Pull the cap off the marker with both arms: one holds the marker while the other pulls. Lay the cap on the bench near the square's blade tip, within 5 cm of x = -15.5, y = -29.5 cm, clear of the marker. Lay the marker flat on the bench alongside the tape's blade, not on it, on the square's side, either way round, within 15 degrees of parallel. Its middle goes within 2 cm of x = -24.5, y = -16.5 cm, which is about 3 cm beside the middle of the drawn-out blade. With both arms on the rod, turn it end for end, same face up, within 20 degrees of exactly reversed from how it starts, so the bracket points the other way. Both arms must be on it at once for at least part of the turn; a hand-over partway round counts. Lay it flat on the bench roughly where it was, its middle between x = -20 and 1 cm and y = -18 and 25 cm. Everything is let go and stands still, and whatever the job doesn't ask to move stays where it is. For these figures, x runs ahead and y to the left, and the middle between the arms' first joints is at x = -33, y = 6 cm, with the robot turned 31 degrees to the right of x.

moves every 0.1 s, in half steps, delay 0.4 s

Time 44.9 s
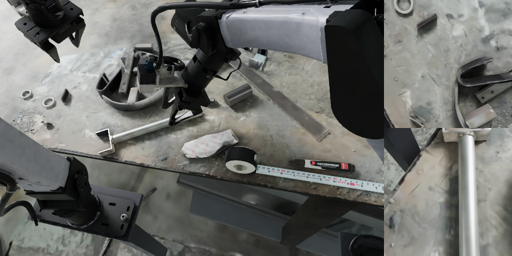C559 R475620333437573474470508595047 L426591358479597515560501580048

hold
hold
hold
hold
hold
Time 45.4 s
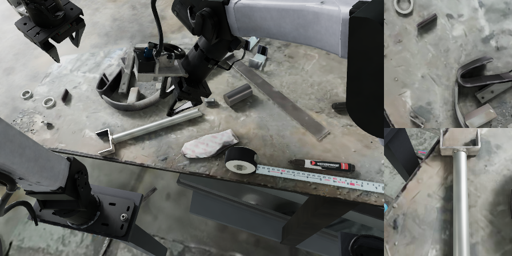C559 R476613334434572477470503595047 L426591358479597515560501580048

hold
hold
hold
hold
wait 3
R500504500
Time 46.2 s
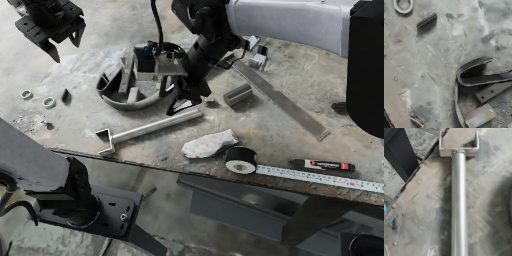C559 R475612335434572478470502595047 L426591358479597515560501580048

done
